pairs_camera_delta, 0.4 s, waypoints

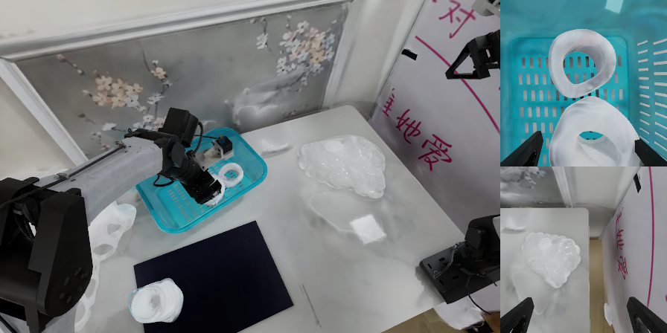R 422 -188 534, -20 10 97, 94 -26 22, 94. L -107 44 716, 31 33 89, 60 65 -45, 78. Camera 655, 0 -58 -82

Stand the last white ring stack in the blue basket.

R: position x=+4 y=-2 z=+0 rotation rx=-0.2 ry=+1.0 rz=-0.2 grip=+1 | L: position x=-3 y=+1 z=-7 rotation rx=-0.9 ry=+0.3 rz=-0.4 grip=+1
